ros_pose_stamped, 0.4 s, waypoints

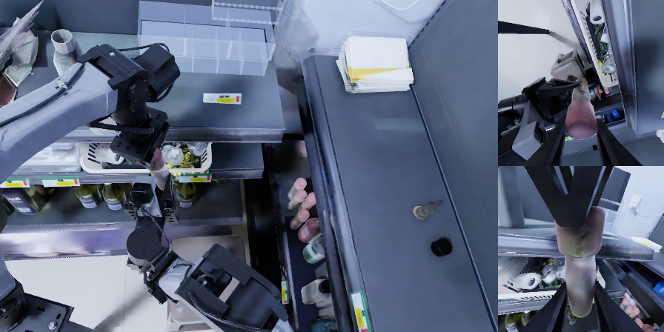R 328 140 59, 99 17 1, 16 -97 19, 36. L 334 160 150, 4 -18 -98, 99 -9 6, 42. Camera 4 0 828, 48 -4 -88, 25 -95 18
right_pose: {position: {x: 0.3283, y: 0.1396, z: 0.0587}, orientation: {x: 0.691, y: 0.128, z: 0.711, w: 0.009}}
right_gripper: {position: 0.0363}
left_pose: {position: {x: 0.3338, y: 0.1598, z: 0.1495}, orientation: {x: 0.736, y: 0.671, z: -0.046, w: 0.080}}
left_gripper: {position: 0.0416}

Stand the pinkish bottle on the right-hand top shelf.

right_pose: {position: {x: 0.3284, y: 0.1400, z: 0.0609}, orientation: {x: 0.689, y: 0.130, z: 0.713, w: 0.008}}
right_gripper: {position: 0.0000}
left_pose: {position: {x: 0.3356, y: 0.1587, z: 0.1408}, orientation: {x: 0.739, y: 0.667, z: -0.034, w: 0.086}}
left_gripper: {position: 0.0344}
